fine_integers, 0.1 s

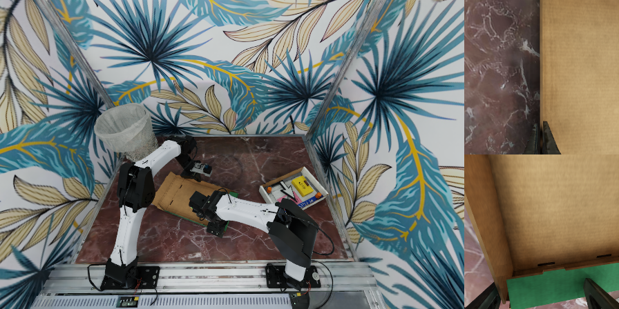R 193 -32 49, 15 -7 -99, 92 -36 17, 84. L 398 92 45, -22 -36 -91, -94 34 9, 3. Camera -38 -64 798, 62 -1 -78, -1 -100 1
19281,-3179,4864,24771,16853,1310,8373,39826,9187,4531,15857,-22217,2431,297

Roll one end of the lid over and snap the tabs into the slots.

16950,-4615,4098,22459,21296,100,8696,40209,8932,4632,15923,-22183,2722,0
